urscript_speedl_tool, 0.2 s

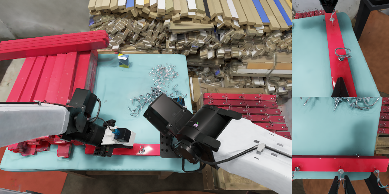R 84 501 117, 0 99 17, 100 0 -2, 12. L -54 540 125, 79 60 -14, -20 3 -98, 0. Camera 569, 0 88 48, 100 0 0

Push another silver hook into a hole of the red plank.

speedl(in_tool([0.000, 0.000, 0.000, 0.00, 0.00, 0.00]), a=5) # right
rq_move(255) # right
speedl(in_tool([0.000, 0.000, 0.000, 0.00, 0.00, 0.00]), a=5) # left
rq_move(255) # left
